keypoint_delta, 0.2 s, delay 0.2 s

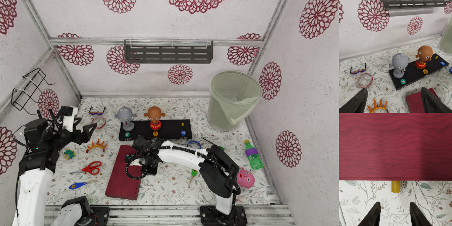R -99 810 322, -26 97 3, 10 0 100, 42. L -345 582 428, 37 34 87, 92 -1 -39, 77. Camera 887, 1 77 64, 100 -1 0

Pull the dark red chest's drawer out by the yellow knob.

R492527501499500509499500497 L500500500505500498496500502
